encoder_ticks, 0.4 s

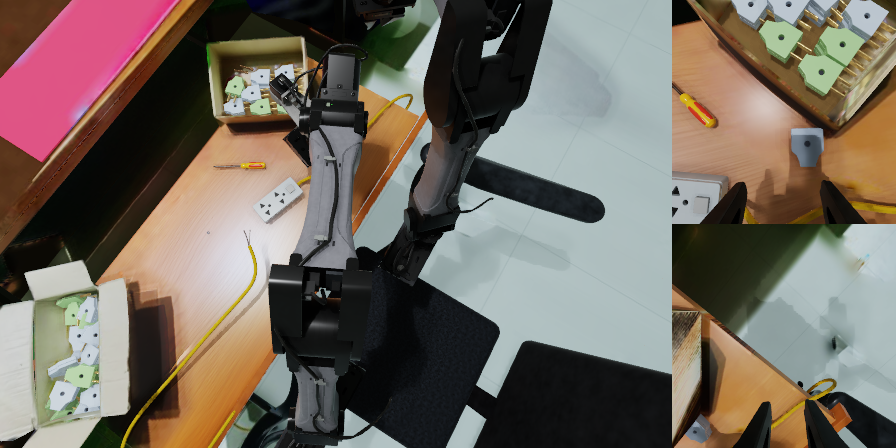R joints -45 107 98 -68 1 4, 288 -483 149, 15 -16 -98, -75 -67 0, 26. L joints -63 128 111 -51 -22 -45, 294 -231 85, 49 -12 -86, -24 -97 0, 55. Camera 87 -2 698, 11 -17 -98, -86 -52 0
1541,3262,3168,1272,2064,2089,26,1334,3507,3306,1466,1797,1534,55

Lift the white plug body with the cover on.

1540,3263,3167,1257,2063,2082,27,1322,3570,3357,1485,1771,1519,54
